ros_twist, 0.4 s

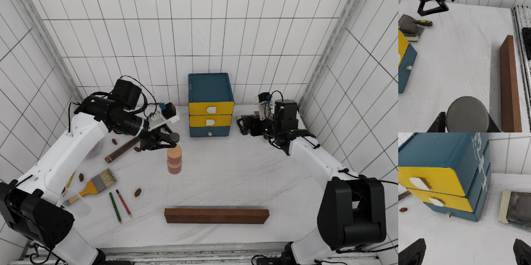R 464 -218 206, 76 40 -51, 33 -92 -22, 93. L 312 63 285, 6 -77 -64, -99 -12 4, 35. Camera -93 -14 805, 64 -1 -77, -2 -100 0

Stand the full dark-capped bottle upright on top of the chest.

right_twist: {linear: {x: -0.210, y: 0.154, z: 0.069}, angular: {x: 0.28, y: -0.57, z: 0.91}}
right_gripper: {position: 0.094}
left_twist: {linear: {x: 0.043, y: -0.057, z: -0.040}, angular: {x: 0.01, y: 0.02, z: -0.10}}
left_gripper: {position: 0.000}
